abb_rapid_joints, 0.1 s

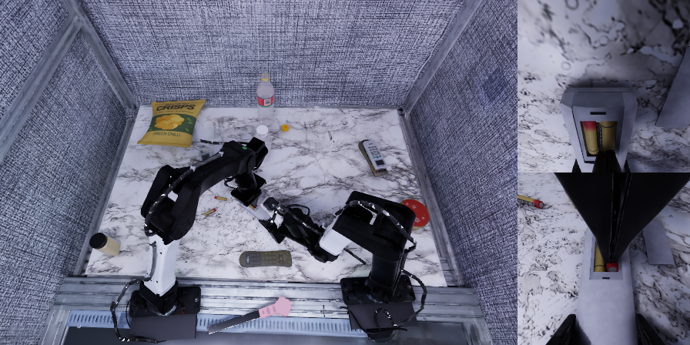R joints 54 108 22 56 6 4, 243 -3 15, 59 63 -50, 73 -68 0, 44. L joints -37 122 90 -60 14 -82, 288 37 39, -17 -18 -97, 71 -70 0, 0. Camera -100 20 882, 51 0 -86, -5 -100 -3
T_ROB_R: MoveAbsJ [53.7,108.2,21.9,55.6,5.6,4.4], vmax, fine, tool0;
T_ROB_R: g_MoveTo 43.9;
T_ROB_L: MoveAbsJ [-37.1,121.8,90.4,-59.8,13.9,-81.9], vmax, fine, tool0;
T_ROB_L: g_MoveTo 0.0;

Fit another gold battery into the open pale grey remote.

T_ROB_R: g_MoveTo 19.6;
T_ROB_L: MoveAbsJ [-37.1,122.4,89.4,-58.2,13.5,-82.4], vmax, fine, tool0;
